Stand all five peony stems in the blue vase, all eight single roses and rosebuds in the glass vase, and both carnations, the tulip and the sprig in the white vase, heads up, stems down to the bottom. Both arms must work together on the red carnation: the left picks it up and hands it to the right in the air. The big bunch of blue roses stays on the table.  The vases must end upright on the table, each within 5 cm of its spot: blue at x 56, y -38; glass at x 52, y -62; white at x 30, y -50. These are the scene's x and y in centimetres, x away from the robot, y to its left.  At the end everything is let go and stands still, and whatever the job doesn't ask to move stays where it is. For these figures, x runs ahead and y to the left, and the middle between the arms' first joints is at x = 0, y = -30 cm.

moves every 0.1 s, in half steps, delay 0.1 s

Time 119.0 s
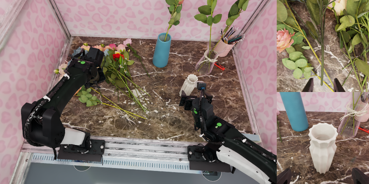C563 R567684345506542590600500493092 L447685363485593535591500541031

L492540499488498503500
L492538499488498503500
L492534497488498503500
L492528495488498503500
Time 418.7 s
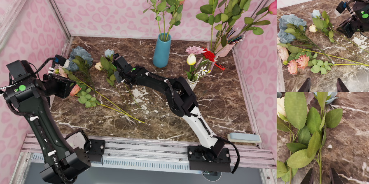C563 R475710388472578556589500545026 L433651341527573563591503458040

R500496502
hold
hold
hold
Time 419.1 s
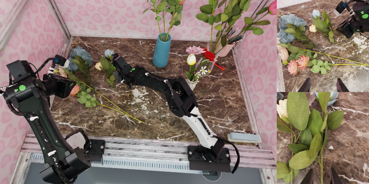C563 R475710388472577557589500545026 L433651341527573563591503458040

R497508508
R493516517
R484528531
R485540535
R490538525
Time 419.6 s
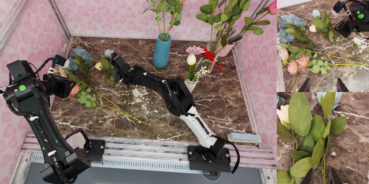C563 R470712392470575558589501545026 L433651341527573563591503458040

R500538520496500494500
R503532518496502494500
R500526522
R503524516
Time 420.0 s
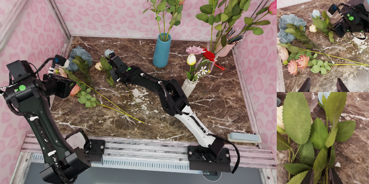C563 R468716396470575559589501545026 L433651341527573563591503458040

R509526511494500494500
R513528509494500494500
R509526509494500496500
R507528510494500496500
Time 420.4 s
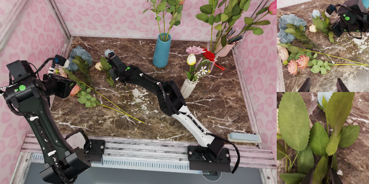C563 R467717398471575559590500544026 L433651341527573563591503458040

R505528508494500496500
R507526508494498496500
R508522503494498494500
R510518499494498496500
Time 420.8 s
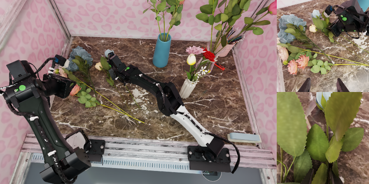C563 R466720399471575559590500544026 L433651341527573563591503458040

R510514497494498496500
R512516495494498496500
R512514497494498496500
R512516495494500496500
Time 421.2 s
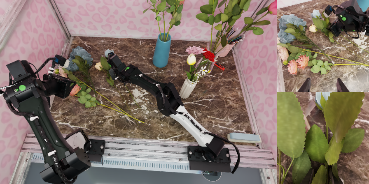C563 R466720400471576559590500544026 L433651341527573563591503458040

R510510497
R508510495
R504506496
R504506496
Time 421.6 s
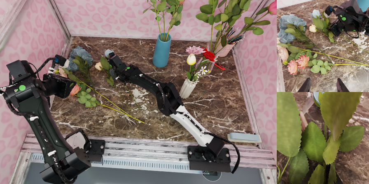C563 R467721400471576558590500544026 L433651341527573563591503458040

R504506496
R504506496
R506506496
R506506496
R506506498
R504506496
R506506496
R504504498
R504506498
R504504498
R502502498
R502504498
R502504498
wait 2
R502502498498500498475
R502502498498500498475
R500502500500500500492
R496504500
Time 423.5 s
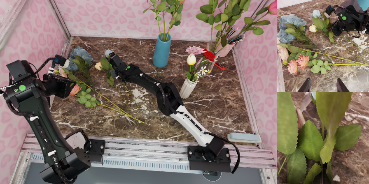C563 R468721399473578557590499544002 L433651341527573563591503458040

R494504500
R494504500
R496490500504500504499
R498478498508500505499
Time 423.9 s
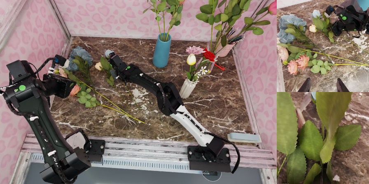C563 R468721399473578557590499544002 L433651341527573563591503458040

R500452496515502509499
R500426496521504512499
R496392502531508518499
R489358513542510523499
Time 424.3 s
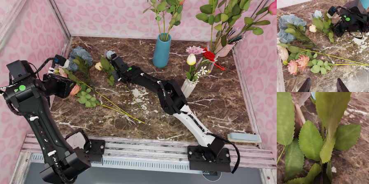C563 R471721397473577558590499543002 L433651341527573563591503458040

R477358520540510523499
R466360529538506525499
R463326535547510530499
R468336533542510529499
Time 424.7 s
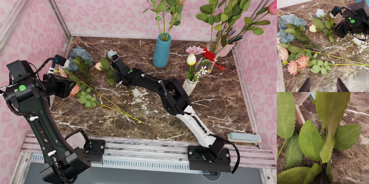C563 R473718395475575562591496541002 L433651341527573563591503458040

R472346530538508527499
R472362526534506525499
R474340526542510529499
R476350524538508527499
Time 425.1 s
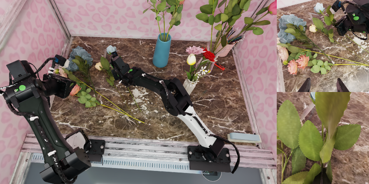C563 R472711397475569568592496539002 L433651341527573563591503458040

R476354522536506525499
R472320524545510531499
R476332524542510529499
R477346520538508527499
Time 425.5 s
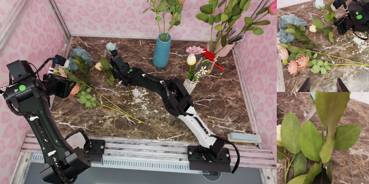C563 R472706398475565572593495536002 L433651341527573563591503458040

R477320520545510531499
R481336518542508527499
R483350517538508525499
R483332515542510527499
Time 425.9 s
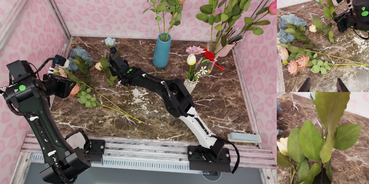C563 R470699399475558577594496534002 L433651341527573563591503458040

R485344515538508527499
R485352513536506525499
R485326513542508529499
R487334511540508527499
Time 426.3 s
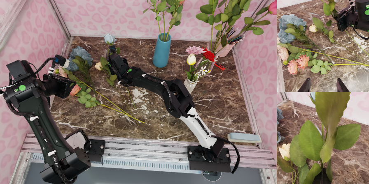C563 R470694401475553581595495532002 L433651341527573563591503458040

R487344509536508527499
R487356507532506526499
R489350509532506528499
R489354509532506528499
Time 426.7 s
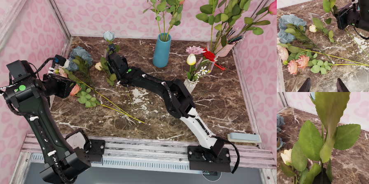C563 R469691401476549584595495530002 L433651341527573563591503458040

R489354509532506528499
R487356507530504528499
R487344507534506527499
R487344507534506527499
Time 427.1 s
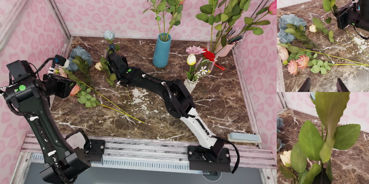C563 R469690401477548584595494530002 L433651341527573563591503458040

R487346507532506528499
R487348507532504528499
R489352507530504528499
R490356507530504528499
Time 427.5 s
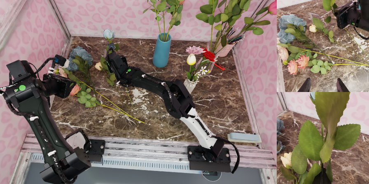C563 R469689401477547585596494529002 L433651341527573563591503458040

R490358507528504528499
R490366507528504526499
R490394505522502522499
R494442504513502515499
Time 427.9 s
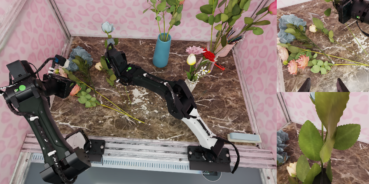C563 R468672402474535590596500527002 L433651341527573563591503458040

R496492504504500506499
R496524504
R496532502
R498532502496498496499
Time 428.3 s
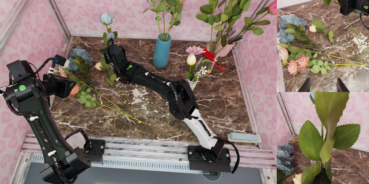C563 R467666402473530592596503527002 L433651341527573563591503458040

R498532502496498494499
R498532502496498494499
R498532502496498494499
R498532500496498496499
R498528500
R496522500
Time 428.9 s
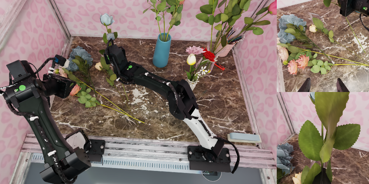C563 R467668402473531591596503527002 L433651341527573563591503458040

R496510502
hold
R500496500
R500492500
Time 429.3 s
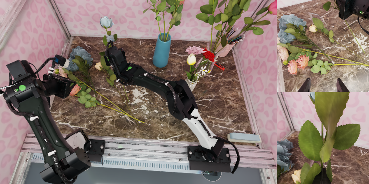C563 R467671402473533591596502528002 L433651341527573563591503458040

R500492500
R500492500
R502494500
R519476490
R536460479
R569428459
R592372447504502506499
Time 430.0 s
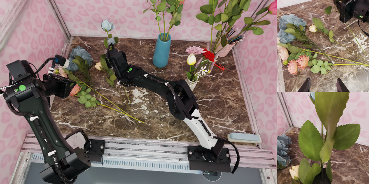C563 R469676400474536589596499528002 L433651341527573563591503458040

R573358462511502511499
R579346462511502513499
R587374455507502508499
R604400442
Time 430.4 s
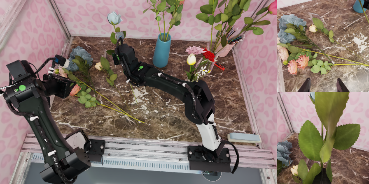C563 R480657394473532591596502528002 L433651341527573563591503458040

R612394439
R615384437
R617384435
R620396439502498498499
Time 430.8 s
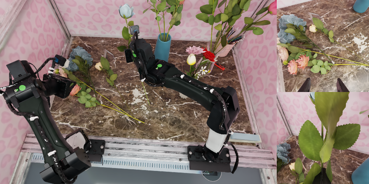C563 R498638385473530592596504527002 L433651341527573563591503458040

R620410441502498496499
R625420450504500494499
R625424458504500494499
R628426468508502495500
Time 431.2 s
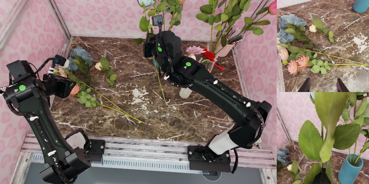C563 R515624379474526593597505526002 L433651341527573563591503458040

R631430476512502497499
R613444483512500497499
R595454489512498497499
R578462492512496497499
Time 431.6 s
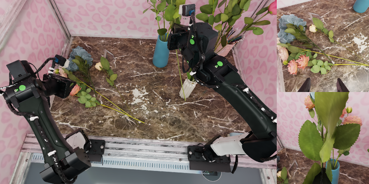C563 R538610379479518596598505520002 L433651341527573563591503458040

R552474492510494497499
R554468494512496499499
R560458495516496503499
R574448498520498504500
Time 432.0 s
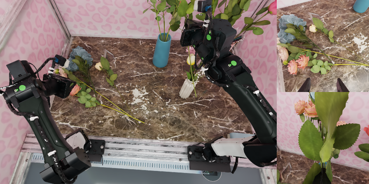C563 R547609381480516597598503520002 L433651341527573563591503458040

R560450493520498504499
R554446492522496504499
R558446493522496504500
R568444497522496504500
